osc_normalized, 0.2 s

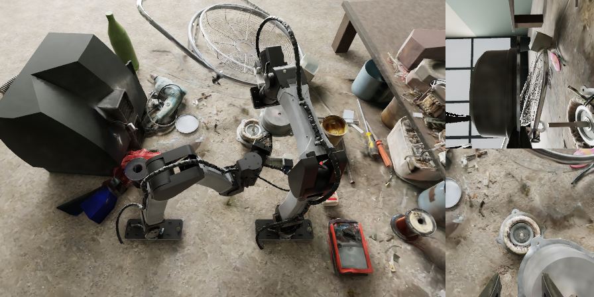R 366 -145 279, 46 11 -88, 23 -97 0, 39. L 283 -178 191, 89 -46 -1, 0 2 -100, 3. Camera -196 -26 920, 51 1 -86, 1 -100 -1

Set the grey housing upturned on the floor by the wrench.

[0.000, 0.000, 0.000, 0.000, 0.000, 0.000, 0.14, -0.089, -0.121, -0.035, -0.051, 0.044, -0.092, 1.00]
